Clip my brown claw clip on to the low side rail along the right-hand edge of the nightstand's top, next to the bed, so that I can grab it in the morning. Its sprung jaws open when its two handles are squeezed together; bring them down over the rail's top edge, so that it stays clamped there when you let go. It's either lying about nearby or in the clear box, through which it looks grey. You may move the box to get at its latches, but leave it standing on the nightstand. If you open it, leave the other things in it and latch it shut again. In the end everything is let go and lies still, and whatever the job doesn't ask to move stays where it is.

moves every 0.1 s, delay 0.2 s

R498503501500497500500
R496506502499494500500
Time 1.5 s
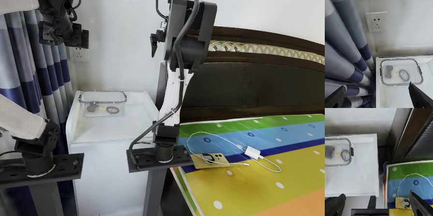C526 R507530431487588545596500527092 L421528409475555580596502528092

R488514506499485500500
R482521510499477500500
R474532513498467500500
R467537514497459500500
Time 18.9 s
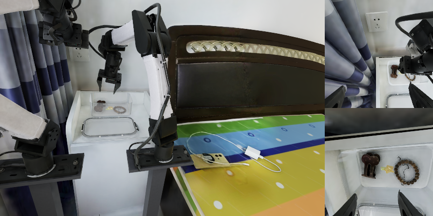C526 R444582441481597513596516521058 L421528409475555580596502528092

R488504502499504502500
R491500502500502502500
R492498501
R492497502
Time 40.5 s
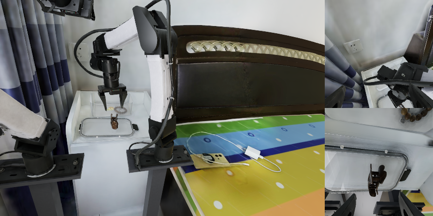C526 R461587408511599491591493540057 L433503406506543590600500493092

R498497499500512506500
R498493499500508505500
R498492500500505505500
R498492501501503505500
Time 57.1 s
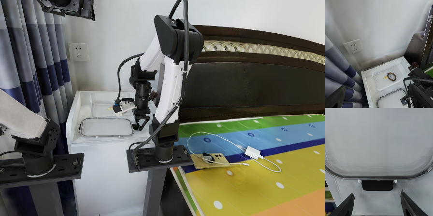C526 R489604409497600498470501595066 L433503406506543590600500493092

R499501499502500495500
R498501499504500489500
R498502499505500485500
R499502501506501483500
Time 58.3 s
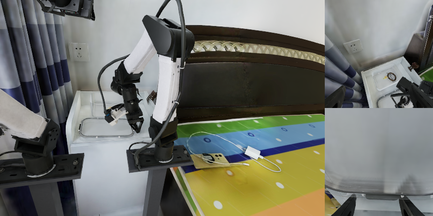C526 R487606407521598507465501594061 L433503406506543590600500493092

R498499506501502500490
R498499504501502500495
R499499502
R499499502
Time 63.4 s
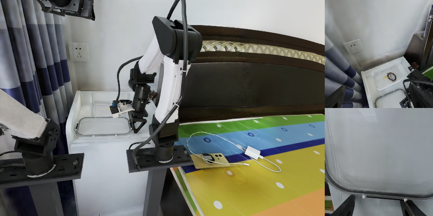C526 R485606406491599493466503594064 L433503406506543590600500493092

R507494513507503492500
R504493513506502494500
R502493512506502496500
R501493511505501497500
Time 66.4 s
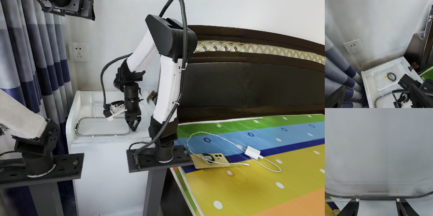C526 R483605407509600503473500596045 L433503406506543590600500493092

R501501498499500500460
R501501499500500500460
hold
R501501498
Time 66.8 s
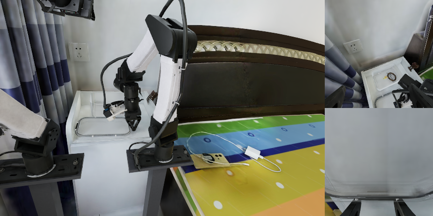C526 R483605407509600503473500596045 L433503406506543590600500493092

R501501498
R501501498
R501501498
R501501498
R501501498
R501501498
R501501498
R501500499
R501500499
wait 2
R502498499498500502490
R502496500498500505490
R502491502496501513490
R501486503494501520490
R498479505493499528490
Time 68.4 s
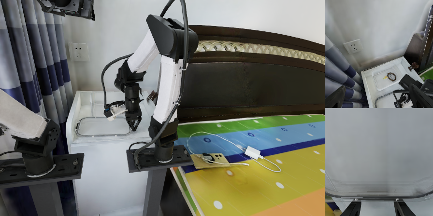C526 R484605407507600502474500596045 L433503406506543590600500493092

R494474505493497533490
R492468504493496537490
R489462503494495540490
R485446507497494539490
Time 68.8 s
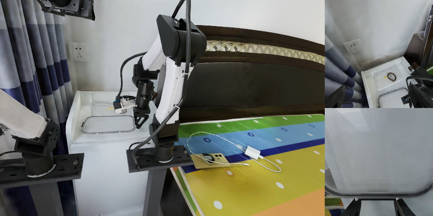C526 R488601407485599493480504598045 L433503406506543590600500493092

R481430514502494536490
R477423527507495532490
R477424533509496528490
R475443547509497521490
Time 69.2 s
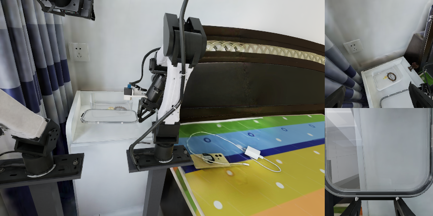C526 R489589403457588478478513597045 L433503406506543590600500493092

R473463558508497515490
R472478562505498510490
R472483561504498507490
R471484561504499506490
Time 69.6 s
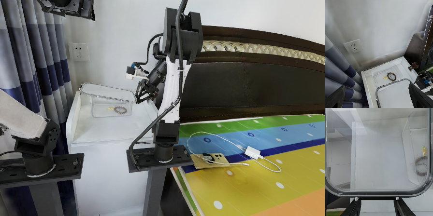C526 R483575416445581480473506596045 L433503406506543590600500493092

R472485561504500505490
R473486559503500505490
R474487558502500505490
R478496548502500505490
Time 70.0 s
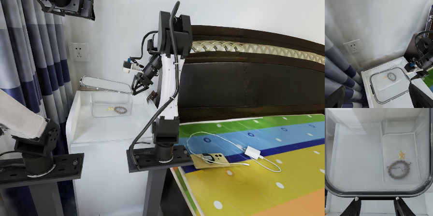C526 R476574434445581480470503595045 L433503406506543590600500493092

R481504538503500505490
R487505523502500505490
R490502516503501505490
R492496513504501505490
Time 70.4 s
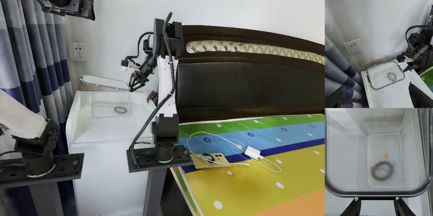C526 R471578446446581477469506595045 L433503406506543590600500493092

R492493510503501505490
R493493507502501505490
R493493507502501505490
R493493507501500505490
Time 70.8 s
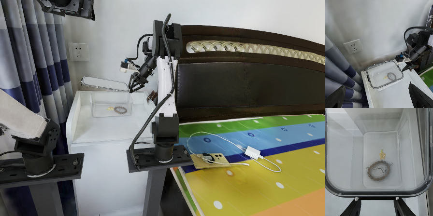C526 R471578448446581479469504595045 L433503406506543590600500493092

R493493506501500505490
R493493507502500504490
R495493507502501503490
R497494504
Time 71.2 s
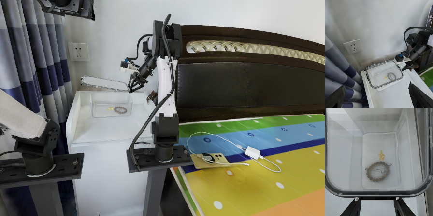C526 R470578448444580479469503595045 L433503406506543590600500493092

R498497502
hold
hold
hold
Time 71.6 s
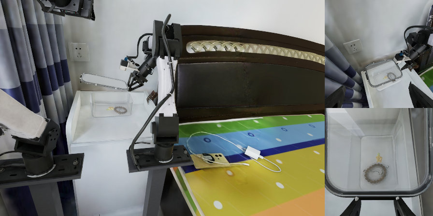C526 R469577449442579480469501595045 L433503406506543590600500493092

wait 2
R501501501501499498490
R501501501502499496490
R503503501503499492490
R505505500503499489490
R506504501504500487490
R508503502505500486490
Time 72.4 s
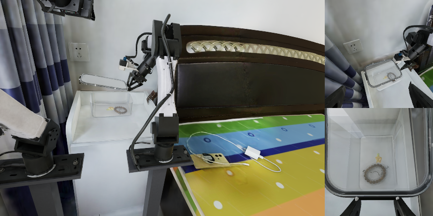C526 R468577449445581481468501595045 L433503406506543590600500493092

R509502503506500485490
R509501503507500485490
R509499503507500485490
R510498503507501485490
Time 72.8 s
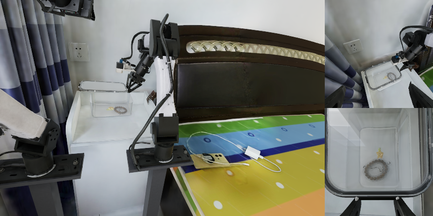C526 R468579449455587482467503595045 L433503406506543590600500493092

R511496503508501485490
R511495504508500485490
R511494504509500485490
R511493504509500486490
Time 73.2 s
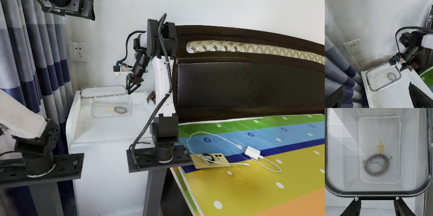C526 R469581449466593484467504594045 L433503406506543590600500493092

R512493504509500483490
R513491504510500481490
R515490505513500475490
R518491505514501470490
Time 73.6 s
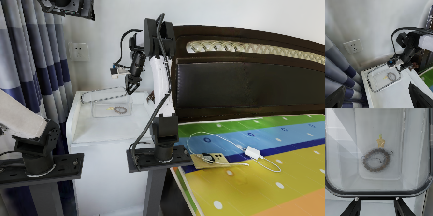C526 R469582450478597489466503594045 L433503406506543590600500493092

R521491506515502468490
R522491507515502467490
R524496511513502471490
R525501514511502476490
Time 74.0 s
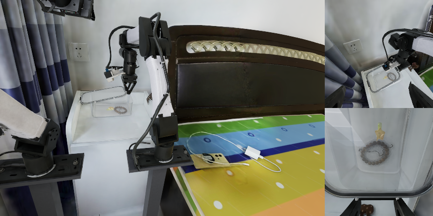C526 R469581449501600498465502594045 L433503406506543590600500493092

R525507514507502483490
R523508513504502487490
R520504509503502490490
R517502508503501492490
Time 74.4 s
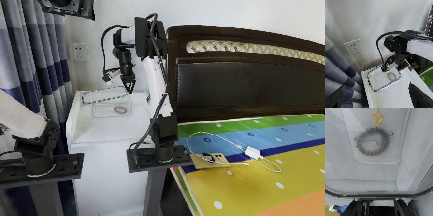C526 R471581451517598505465501594045 L433503406506543590600500493092

R515500507503501493490
R515499507503501493490
R515499507503501493490
R515499507503501493490
R514500507503501494490
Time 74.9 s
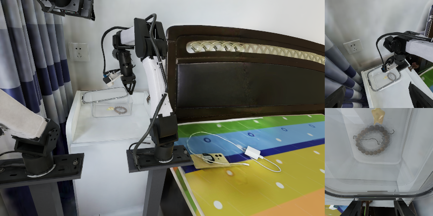C526 R472582451518598505465501594045 L433503406506543590600500493092

R512500506503501495490
R509500504502502496490
R506501502501502498490
R504501501
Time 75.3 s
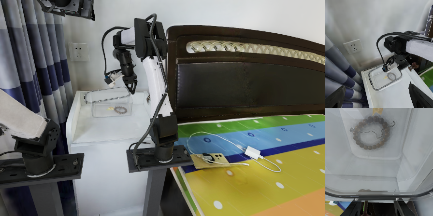C526 R474582453522597507464501593045 L433503406506543590600500493092

R502501500
hold
hold
hold
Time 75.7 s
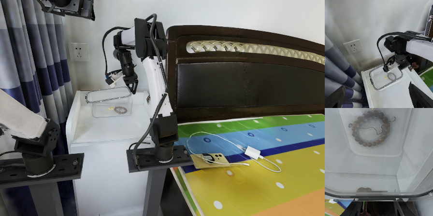C526 R475582453524597508464501593045 L433503406506543590600500493092

R501503500500502501490
R501505501499501502490
R502508502498500504490
R501509504498499506490
R500511503496499508490
R497514495492495508490
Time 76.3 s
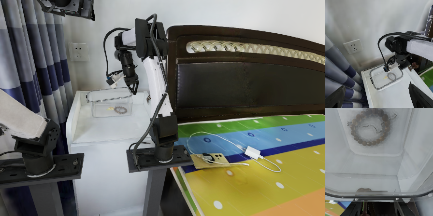C526 R476583455523597508467500594045 L433503406506543590600500493092

R493514490492493508490
R492514488492491508490
R492510485493491506490
R493505483494490505490
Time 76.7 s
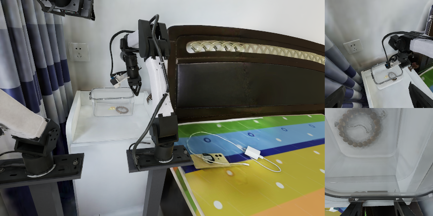C526 R479586457518598507472498596045 L433503406506543590600500493092

R493501482495490504490
R493496483496490504490
R495496484496490504490
R497496487496490505490
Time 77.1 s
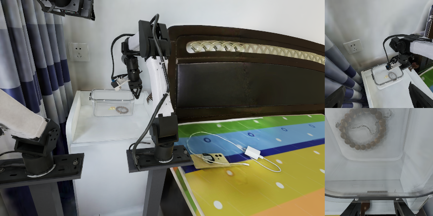C526 R480589455517598505472500596045 L433503406506543590600500493092

R499496489496490505490
R500496490496490505490
R500496490497490504490
R501497491497490504490
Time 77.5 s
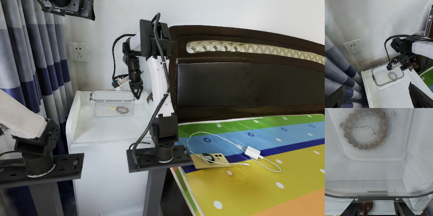C526 R481589454516599504472500596045 L433503406506543590600500493092

R499498491497490504490
R497499491497490505490
R496500491497490505490
R495501491497490504490
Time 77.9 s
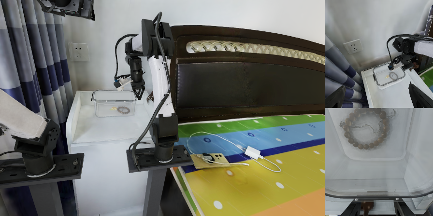C526 R483589454514599504472500596045 L433503406506543590600500493092

R496502491497490504490
R496502491497491503490
R496502491496491503490
R496503491496491502490
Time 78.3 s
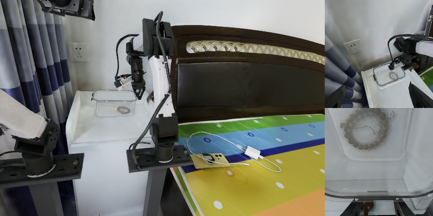C526 R483589454512599505472499596045 L433503406506543590600500493092

R496503491496491502490
R496502491497491502490
R496502491497491502490
R496502492497493502490
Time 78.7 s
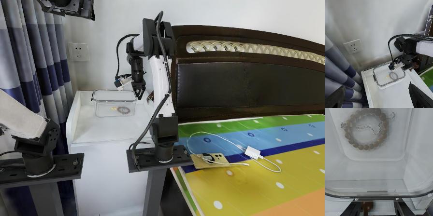C526 R483589454511599505471499596045 L433503406506543590600500493092

R496502493497494501490
R497502494497495501490
R497502494497496501490
R497502495498497501490
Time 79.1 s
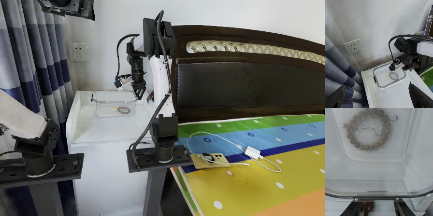C526 R483589454510599505467499594045 L433503406506543590600500493092

R497502496
R497501497
R497501497
R497500498
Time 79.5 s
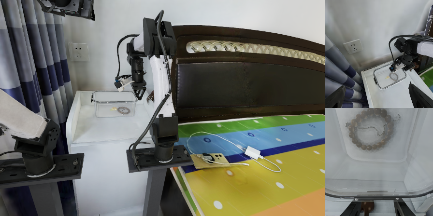C526 R483589453510599504465500594045 L433503406506543590600500493092

R497500500
R497500500
R497500500
R497500500
R497500500
R498500500
R498500500
R498500500
R498500500
R498500500
hold
